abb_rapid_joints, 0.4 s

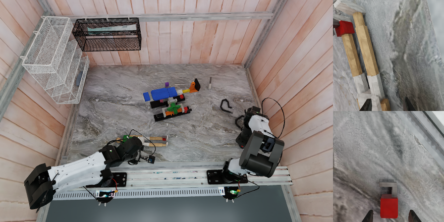R joints -26 81 43 -57 12 110, 157 -420 35, -17 -16 -97, -71 71 0, 40. L joints -58 50 21 -27 -7 57, 138 124 44, 39 -39 -83, -81 28 -51, 34. Camera -148 -5 966, 49 0 -87, -2 -100 -1
T_ROB_R: MoveAbsJ [-26.2,80.8,43.5,-56.9,12.2,109.7], vmax, fine, tool0;
T_ROB_R: g_MoveTo 39.6;
T_ROB_L: MoveAbsJ [-57.7,50.0,20.7,-27.1,-7.4,57.4], vmax, fine, tool0;
T_ROB_L: g_MoveTo 34.3;

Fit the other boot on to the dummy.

T_ROB_R: MoveAbsJ [-25.7,81.2,43.8,-56.6,12.6,109.7], vmax, fine, tool0;
T_ROB_R: g_MoveTo 35.3;
